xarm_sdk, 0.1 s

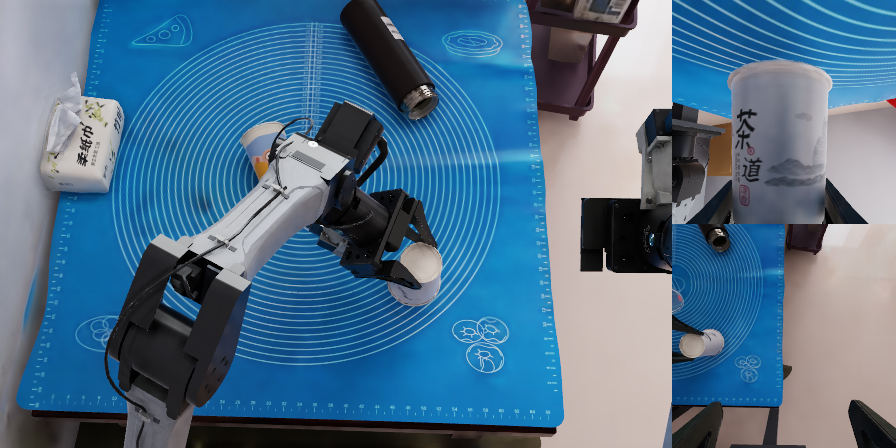R 280 -271 307, 47 0 -88, 2 -100 1, 92. L 322 -77 109, -23 -72 -66, 94 -34 5, 55. Camera -77 13 1061, 43 1 -90, 3 -100 0
right.set_servo_cartesian([279.5, -271.0, 306.9, 179.5, -27.9, 1.6])
right.set_gripper_position(850)
left.set_servo_cartesian([321.7, -76.8, 108.5, 175.5, 48.8, 66.6])
left.set_gripper_position(506)

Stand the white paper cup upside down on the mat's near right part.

right.set_servo_cartesian([279.6, -271.0, 307.0, 179.5, -28.0, 1.6])
left.set_servo_cartesian([315.1, -82.0, 86.2, 183.1, 51.3, 72.9])
left.set_gripper_position(499)
